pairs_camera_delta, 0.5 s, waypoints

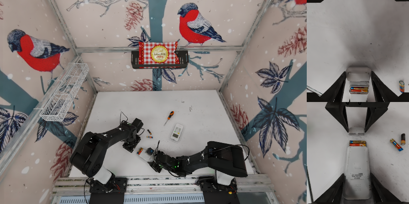R -12 358 824, -64 11 76, 53 -66 54, 56. L -135 297 868, -2 64 77, 51 -66 56, 55. Camera 875, 0 -64 -77

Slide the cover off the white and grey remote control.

R: position x=+1 y=+0 z=+0 rotation rx=+0.0 ry=-0.1 rz=+0.2 grip=-16 | L: position x=-14 y=-8 z=+6 rotation rx=-0.1 ry=+1.8 rz=-0.4 grip=-11
